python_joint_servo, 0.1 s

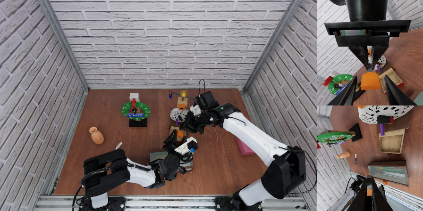R joints 28 89 78 -50 -27 50, 302 -61 208, 17 60 -78, -22 -75 -62, 10. L joints -71 102 40 63 -55 40, 264 -43 199, 96 -28 -1, -22 -74 -63, 59. Camera -108 50 896, 62 0 -79, 0 -100 0
right.servo_j([0.489, 1.560, 1.365, -0.870, -0.470, 0.880])
right.gripper.move(0.010)
left.servo_j([-1.241, 1.784, 0.699, 1.091, -0.960, 0.694])
left.gripper.move(0.059)

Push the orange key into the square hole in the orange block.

right.servo_j([0.489, 1.560, 1.365, -0.871, -0.470, 0.880])
right.gripper.move(0.003)
left.servo_j([-1.241, 1.784, 0.699, 1.090, -0.960, 0.693])
left.gripper.move(0.049)
